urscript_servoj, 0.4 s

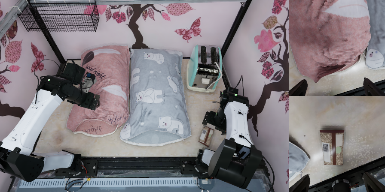R joints -22 66 50 -76 1 6, 148 -366 108, -1 0 -100, -47 -88 1, 83. L joints -17 72 77 -75 0 3, 245 222 219, 34 -11 -93, -34 -94 -1, 87. Camera -175 -39 869, 57 1 -82, -1 -100 -2
servoj([-0.3769, 1.1532, 0.8795, -1.3203, 0.0103, 0.1046]) # right
rq_move(29) # right
servoj([-0.3031, 1.2596, 1.3499, -1.3039, 0.0049, 0.0471]) # left
rq_move(17) # left

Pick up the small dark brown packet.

servoj([-0.3781, 1.1428, 0.8401, -1.2936, 0.0074, 0.0874]) # right
servoj([-0.3031, 1.2596, 1.3512, -1.3058, 0.0068, 0.0485]) # left
rq_move(20) # left
